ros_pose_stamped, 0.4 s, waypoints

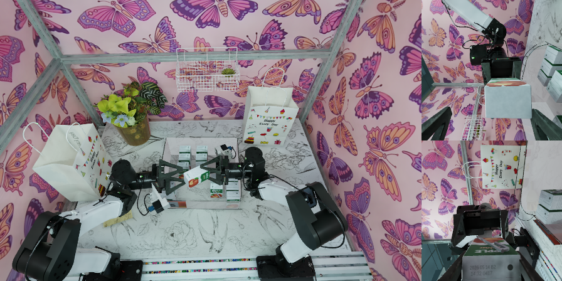R 280 -24 230, 5 100 -3, -4 -2 -100, 50. L 246 54 253, 8 -100 2, 4 -2 -100, 92. Camera -133 -40 919, 62 -1 -78, -3 -100 -1
right_pose: {position: {x: 0.2800, y: -0.0239, z: 0.2297}, orientation: {x: -0.716, y: 0.032, z: -0.004, w: 0.698}}
right_gripper: {position: 0.0501}
left_pose: {position: {x: 0.2459, y: 0.0543, z: 0.2530}, orientation: {x: -0.012, y: 0.700, z: -0.712, w: 0.042}}
left_gripper: {position: 0.0916}

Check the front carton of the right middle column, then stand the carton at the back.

right_pose: {position: {x: 0.3395, y: -0.0418, z: 0.2311}, orientation: {x: -0.788, y: 0.043, z: -0.093, w: 0.607}}
right_gripper: {position: 0.0391}
left_pose: {position: {x: 0.2429, y: 0.0783, z: 0.2395}, orientation: {x: -0.130, y: 0.697, z: -0.705, w: -0.024}}
left_gripper: {position: 0.0922}
